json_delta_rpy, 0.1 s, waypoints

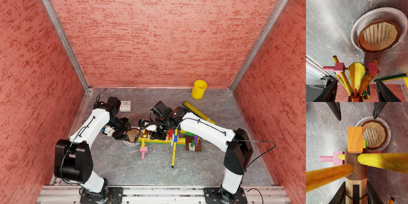R 253 59 153, 4 47 -88, 100 -9 0, 28. L 265 184 137, -4 -45 -89, 100 -6 -2, 61. Camera -116 61 883, 63 -1 -77, 0 -100 1

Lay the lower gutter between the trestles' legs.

{"right": {"position": {"x": 13.8, "y": -1.9, "z": -14.6}, "rotation": {"roll": -0.2, "pitch": 0.3, "yaw": -0.2}, "grip": 0.00}, "left": {"position": {"x": 19.3, "y": 8.6, "z": 1.7}, "rotation": {"roll": -0.6, "pitch": 0.0, "yaw": -1.4}}}
